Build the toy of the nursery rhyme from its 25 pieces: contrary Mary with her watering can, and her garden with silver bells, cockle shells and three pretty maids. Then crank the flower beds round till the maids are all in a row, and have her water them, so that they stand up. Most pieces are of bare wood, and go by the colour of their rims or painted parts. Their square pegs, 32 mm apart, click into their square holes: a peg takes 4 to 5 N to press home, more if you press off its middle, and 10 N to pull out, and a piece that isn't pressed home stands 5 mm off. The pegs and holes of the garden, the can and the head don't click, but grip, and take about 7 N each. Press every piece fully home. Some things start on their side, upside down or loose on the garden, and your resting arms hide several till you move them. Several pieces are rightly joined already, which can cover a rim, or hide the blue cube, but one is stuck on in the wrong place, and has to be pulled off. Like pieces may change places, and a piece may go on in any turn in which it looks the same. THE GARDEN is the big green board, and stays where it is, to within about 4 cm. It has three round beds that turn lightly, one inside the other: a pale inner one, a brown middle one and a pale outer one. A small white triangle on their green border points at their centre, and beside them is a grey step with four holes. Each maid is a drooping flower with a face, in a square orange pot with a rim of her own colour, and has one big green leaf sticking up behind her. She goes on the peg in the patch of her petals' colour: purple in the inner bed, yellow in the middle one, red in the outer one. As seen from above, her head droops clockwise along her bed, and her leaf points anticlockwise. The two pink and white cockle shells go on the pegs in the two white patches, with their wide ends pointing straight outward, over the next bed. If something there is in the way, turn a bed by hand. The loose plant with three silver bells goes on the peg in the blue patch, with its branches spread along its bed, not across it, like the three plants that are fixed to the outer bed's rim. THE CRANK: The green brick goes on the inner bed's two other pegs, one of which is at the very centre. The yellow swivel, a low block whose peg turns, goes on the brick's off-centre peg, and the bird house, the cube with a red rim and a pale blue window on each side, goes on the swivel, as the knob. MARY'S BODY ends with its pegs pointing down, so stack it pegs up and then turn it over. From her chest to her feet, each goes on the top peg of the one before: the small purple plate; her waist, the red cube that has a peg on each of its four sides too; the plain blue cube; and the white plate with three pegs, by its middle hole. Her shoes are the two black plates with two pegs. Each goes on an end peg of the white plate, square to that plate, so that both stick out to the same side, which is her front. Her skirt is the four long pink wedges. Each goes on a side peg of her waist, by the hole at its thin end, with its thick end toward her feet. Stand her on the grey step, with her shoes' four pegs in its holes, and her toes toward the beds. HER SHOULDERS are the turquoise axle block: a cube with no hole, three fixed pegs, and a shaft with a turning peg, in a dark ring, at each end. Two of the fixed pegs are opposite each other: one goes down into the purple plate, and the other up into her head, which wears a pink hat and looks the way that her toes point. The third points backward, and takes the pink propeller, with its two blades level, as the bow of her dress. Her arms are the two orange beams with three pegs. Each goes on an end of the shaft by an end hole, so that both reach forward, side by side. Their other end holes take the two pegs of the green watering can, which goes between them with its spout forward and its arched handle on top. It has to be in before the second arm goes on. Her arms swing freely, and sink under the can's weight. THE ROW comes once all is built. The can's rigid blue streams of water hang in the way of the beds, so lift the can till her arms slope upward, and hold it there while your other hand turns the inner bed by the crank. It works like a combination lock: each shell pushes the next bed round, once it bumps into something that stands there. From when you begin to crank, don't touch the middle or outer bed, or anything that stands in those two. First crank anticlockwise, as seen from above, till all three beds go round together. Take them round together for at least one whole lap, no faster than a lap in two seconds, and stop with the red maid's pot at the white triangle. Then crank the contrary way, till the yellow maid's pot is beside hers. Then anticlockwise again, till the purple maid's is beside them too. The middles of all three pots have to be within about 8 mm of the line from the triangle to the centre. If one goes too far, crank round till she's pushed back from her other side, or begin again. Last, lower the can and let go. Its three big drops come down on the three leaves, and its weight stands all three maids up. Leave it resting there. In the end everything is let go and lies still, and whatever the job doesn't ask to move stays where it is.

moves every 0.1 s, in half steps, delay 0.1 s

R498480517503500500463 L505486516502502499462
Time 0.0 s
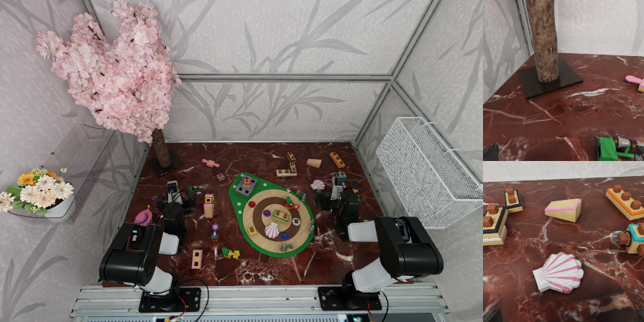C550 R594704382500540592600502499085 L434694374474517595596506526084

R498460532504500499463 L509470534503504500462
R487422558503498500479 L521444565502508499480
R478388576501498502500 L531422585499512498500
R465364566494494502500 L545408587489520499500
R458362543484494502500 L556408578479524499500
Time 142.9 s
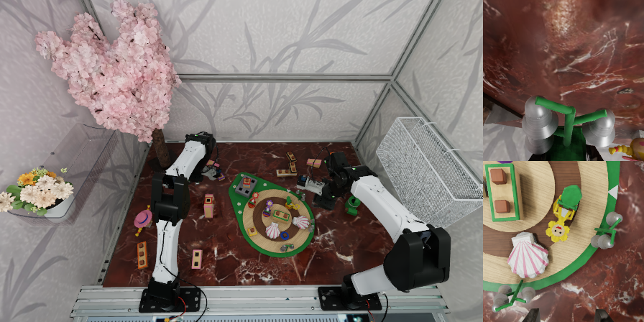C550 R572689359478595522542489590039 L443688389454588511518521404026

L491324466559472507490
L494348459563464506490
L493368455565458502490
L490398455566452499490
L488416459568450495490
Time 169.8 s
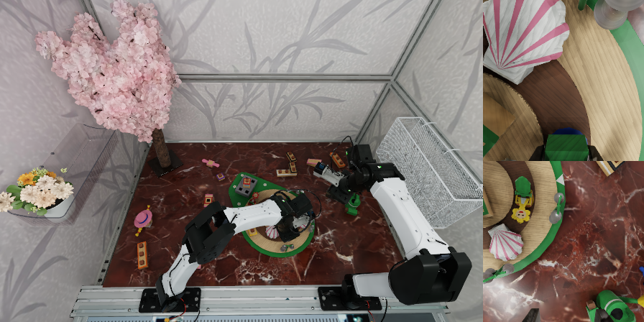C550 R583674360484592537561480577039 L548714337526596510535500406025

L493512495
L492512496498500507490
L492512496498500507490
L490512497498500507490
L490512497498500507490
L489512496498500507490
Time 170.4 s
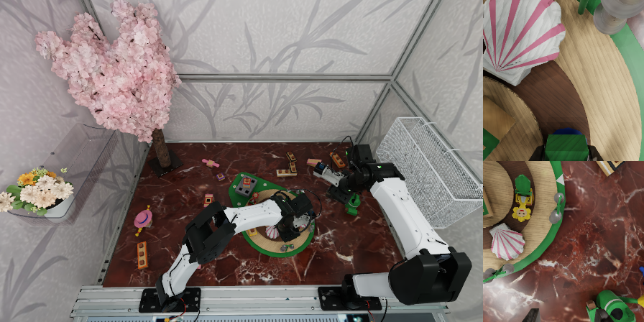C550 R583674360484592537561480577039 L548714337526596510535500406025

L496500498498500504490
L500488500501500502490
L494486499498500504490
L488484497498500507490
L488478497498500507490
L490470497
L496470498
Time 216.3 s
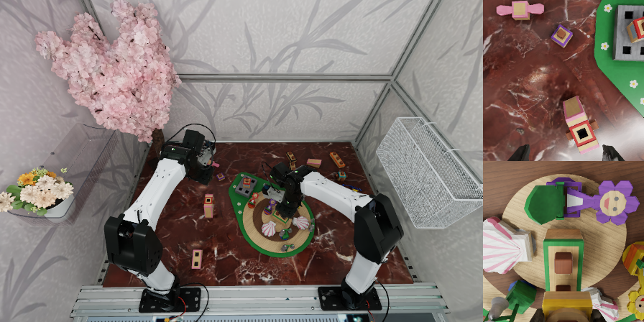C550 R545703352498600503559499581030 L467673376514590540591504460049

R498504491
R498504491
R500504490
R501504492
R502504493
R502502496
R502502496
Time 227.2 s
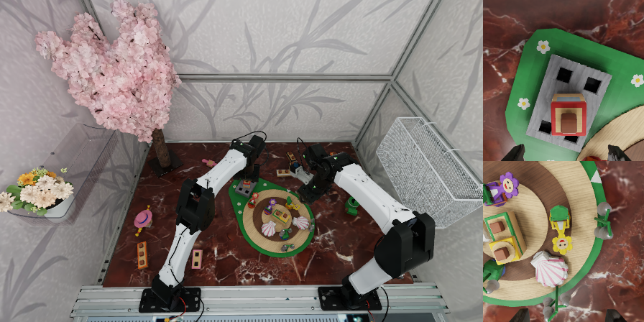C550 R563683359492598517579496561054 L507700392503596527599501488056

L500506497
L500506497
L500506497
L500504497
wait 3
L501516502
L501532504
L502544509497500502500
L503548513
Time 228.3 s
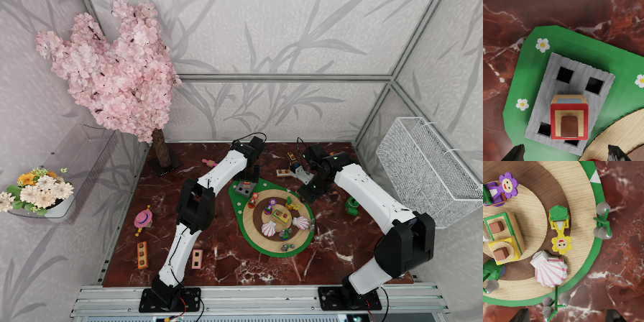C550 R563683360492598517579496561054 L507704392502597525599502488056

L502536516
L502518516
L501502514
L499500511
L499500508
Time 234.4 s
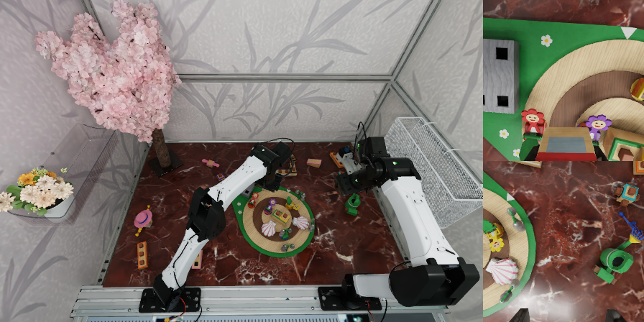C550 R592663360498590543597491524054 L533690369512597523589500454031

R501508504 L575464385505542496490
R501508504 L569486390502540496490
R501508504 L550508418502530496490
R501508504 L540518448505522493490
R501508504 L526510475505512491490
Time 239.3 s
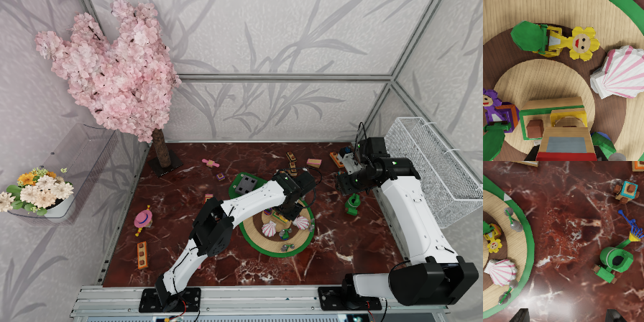C550 R592664360498590543597491523054 L545700351516597519576500435031

L502496499
L502496499
L502496499
L502496499
L502496499
L502496499
L502496499
L500496497
L500496500
hold
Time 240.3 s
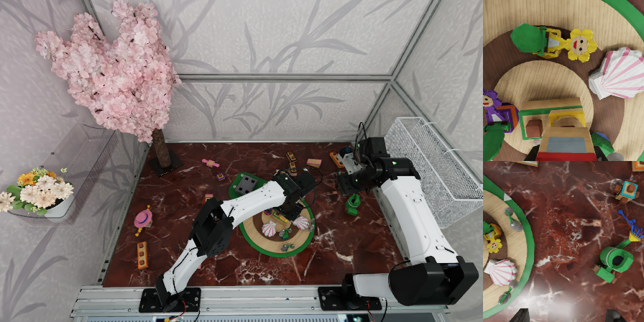C550 R592664360498590543597491523054 L545699351516597520576501435031

hold
hold
L500500500
L500502500
hold
L500504500500498500490
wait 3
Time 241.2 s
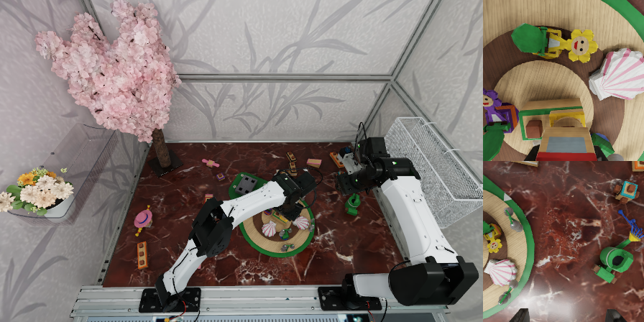C550 R592664360498590543597491523054 L545700351516597520576501436031

hold
L500506500
L500510500
L500512500
L500510500
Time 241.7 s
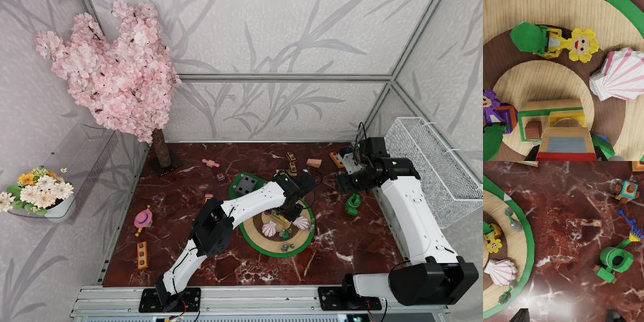C550 R592664360498590543597491523054 L545701351516597520577501436031

L500508500
L500510500
L498510501
L498510501
L498508501
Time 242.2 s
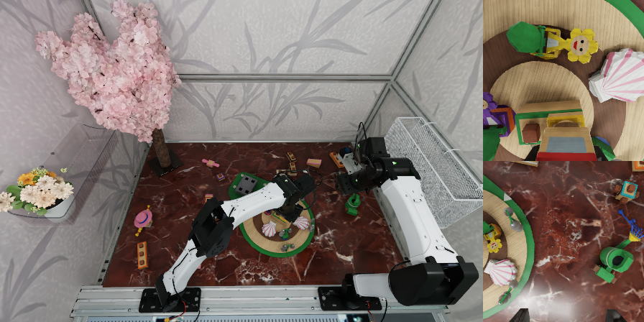C550 R592664360498590543597491523054 L546702351516597520577501436031

L498506501
L498506501
L498506501
L498506501
L498506501
L498506501
L498506501
L498506501
L498506501
L498504501
L498504501
L500504500
L498504501
L498504501
L498504501
L498504501
L498504501
L500504500
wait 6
L498506501
L497510502
L490524497495500504490
L484538490492500509490
L476550483487500515490
L469562476483500521490
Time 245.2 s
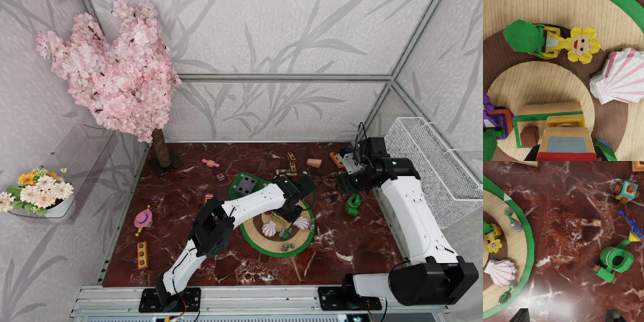C550 R592664360498590543597491523054 L546703351516597520577501436031

L459574471480500526490
L452588464476500531490
L453584466478500530490
L454580467479500529490
L466560476483500521490
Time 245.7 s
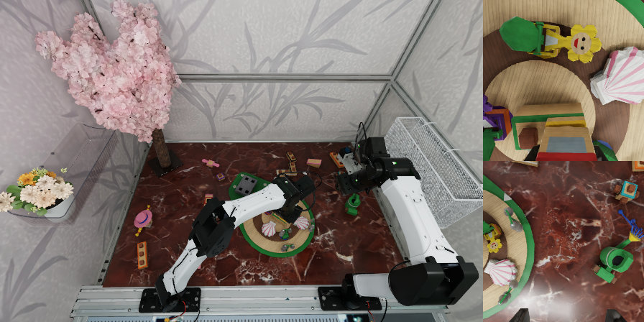C550 R592664360498591542597491523054 L545704351515597520577501436031

L480538485490500513490
L489520493495500507490
L499504498498500501490
L496506498
L496504498
L496506498
L496506498
L496506498
L496504498
L496506498
L496506498
L496504498
L496504498
L496506498
L496504498
L496504498
L496504498
L496504498
L496506498
L496504498
L496504498
L496504498
L496504498
L496504498
L496504498
L496504498
L499504498
L499504498
L499504498
L499504498
R493494523498502501500 L500504500500500500525
R486490547497504502500 L498502501500500500525
R474488587495508504500 L495482497500500500523
R462492616495510507500 L495460494
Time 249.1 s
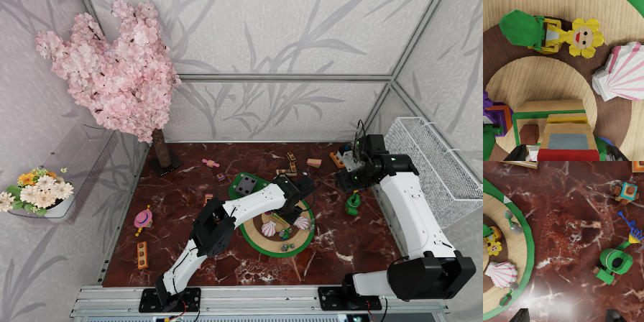C550 R590663369498591541597493521054 L544704350513597518577502436054

R450506628493512508500 L493426491
R449518629491514507500 L490398490504500492500
R444536620491516507500 L480370490507498487500
R443548616492516506500 L468350492509496485500
R441568603491516505500 L457330501512494480500
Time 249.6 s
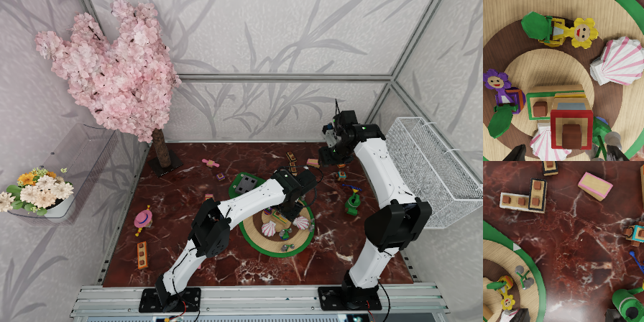C550 R580668394496593537599498516054 L542687349515597520577501436055

R440576598490514503500 L450322511514490476500
R440590593490514503500 L432334520516486478500
R443602586490514503500 L426348525516484478500
R450614572491514502500 L413366532515482480500
R455618566493512501500 L407376540515480480500
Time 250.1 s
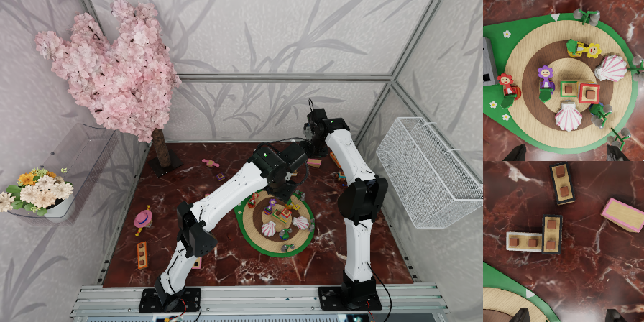C550 R570685410496595531600501510054 L532662355525592529582496443055

R463606557496510498500 L398402555515476483500
R470592556500508500500 L393424564513472487500
R481568543502506499500 L402480567505474493500
R488550533504504499500 L418526570500476500500
R492526522 L448570556494484502500
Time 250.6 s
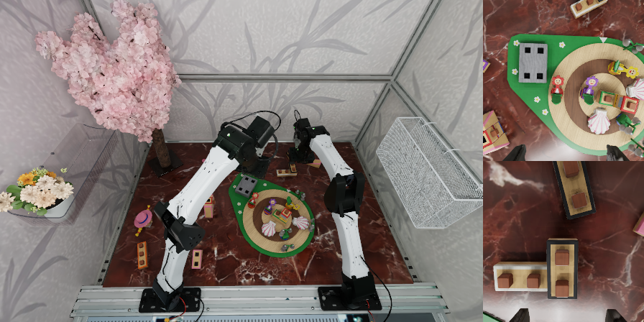C550 R566702417498596527600501506054 L509655368519591536592496462055

R494514512503502500500 L474588551496490501500
R495514504 L496578537502498496500
R494514502 L507556528508500491500
R494514502 L513522523514502489500
R495512504 L514500522517502486500
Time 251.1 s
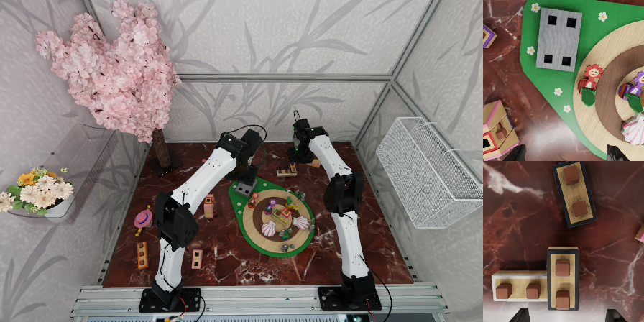C550 R565702418498596528600501506054 L504678373509596525594499467055

R495512504 L515482519517502486500
R495512504 L513478513514502489500
R495512504 L511472511513500490500
R494512502 L509472508511500491500
R494512502 L509472508511502491500
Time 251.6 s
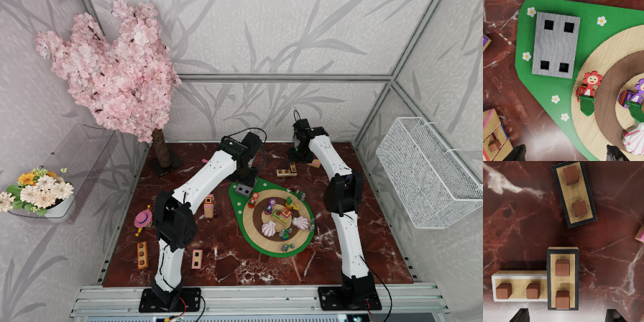C550 R565702418498596528600501505054 L505679374511596527594499467055

R495512504 L509472508511502491500
R495512504 L509472508511500491500
R495512504 L509472508511500491500
R495512504 L509472508511500491500
R495512504 L509472508511502491500
R495512504 L509472508511502491500
R495512504 L508474507511502491500
R495512504 L508474507511500491500
R495512504 L507474505509500493500
R496510501 L505476503509502493500
R496504501 L505480503508502494500
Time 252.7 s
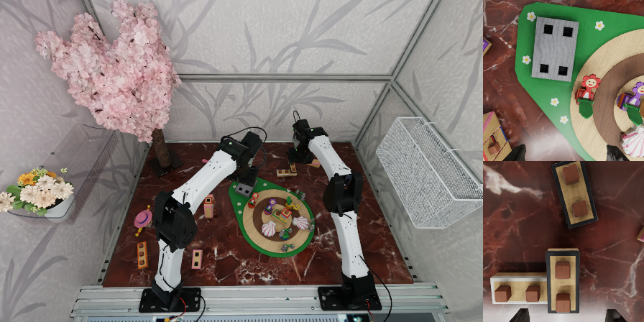C550 R565704419498596527600501505054 L505678374512595528594498467055

L505480503508502494500
L504480502508500494500
L504480502508502494500
L504480502508502494500
L504480502508502494500
L504480502508500494500
L504480502508500494500
L504484502506502495500
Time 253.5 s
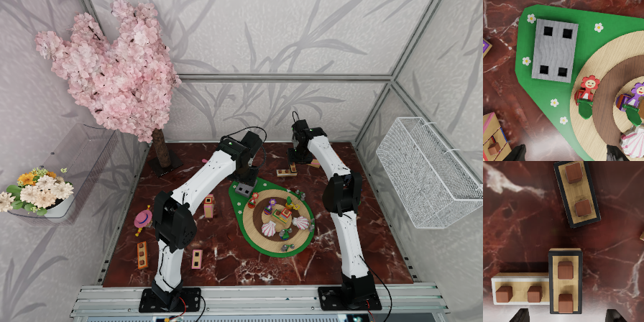C550 R565704419498596528600501505054 L505677375513595530594498467055

L504490502
L504492502
L503494500
R501516504 L503494500
R502528509 L503494500
R502540509 L503494500
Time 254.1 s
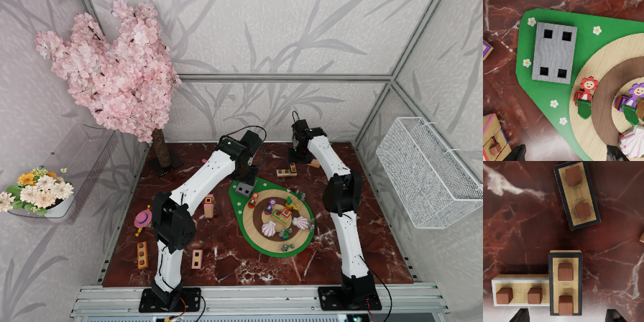C550 R564704420498595530600501505054 L505677375513594530594497467055

R503552508 L503494500
R504548502 L503494500
R505538503 L503494500
R506524501 L501496502
R504514499
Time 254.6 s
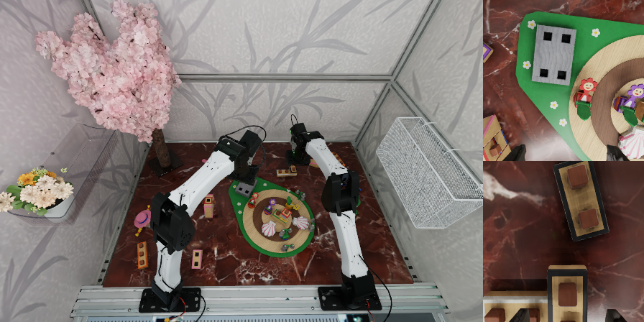C550 R564710421498596529600501505054 L505676375514594532594497466055

R508512497
R506512495
R506512495
R507512492
R507512492
R507512492
R507512492
R507512492
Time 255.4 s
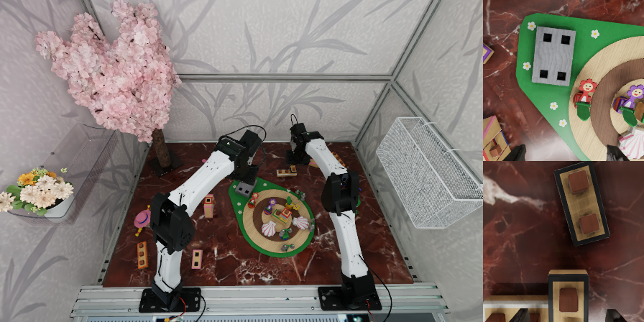C550 R564710422498596530600501505054 L505676375514594532594497466055

R507510492
R506508495
R506508495
R506506495
R506506495
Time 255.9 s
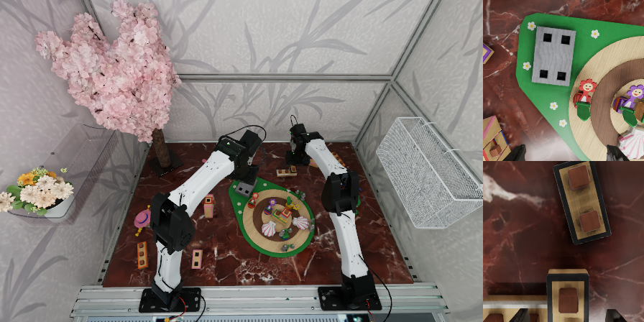C550 R564711421498596529600501505054 L505676375514594532594497466055

R506506495
R505506496
R503506495
R503506495
R506506495
R506506495
R506506495
R506506495
R506506495
R506506495
R506520498
R507532502496498498500
R507538502
R505538503
R504524502
R504510502
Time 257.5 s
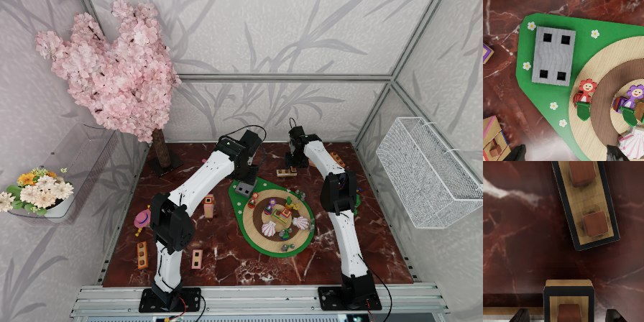C550 R564716422498596528600501505054 L506676375514594532594497466055

R506504501
R506504498
R506504498
R506504498
R506506498
R506506498
R506506498
R505504496
R505506496
R506504498
R506504498
R508504497
R506504498
R505504496
R505504496
R506504498
R508504497
R506504498
R505504496
R506504498
R506504498
R506504498
R506504498
R506504498497498500460
